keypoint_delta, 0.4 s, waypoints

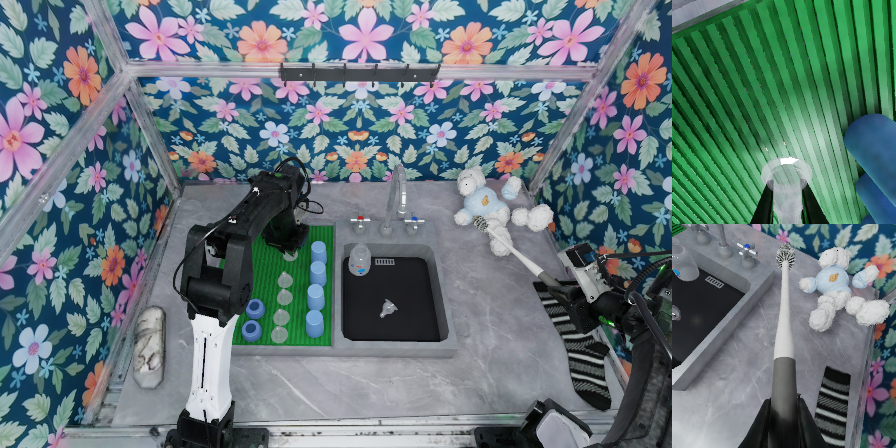R 437 616 350, -23 64 73, 87 -20 45, 19. L -108 770 542, 5 100 5, 94 -3 -34, 18. Camera 856, 1 77 63, 100 -1 0

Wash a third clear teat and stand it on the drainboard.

R500500501516496507483504490 L498514496481501492503500483
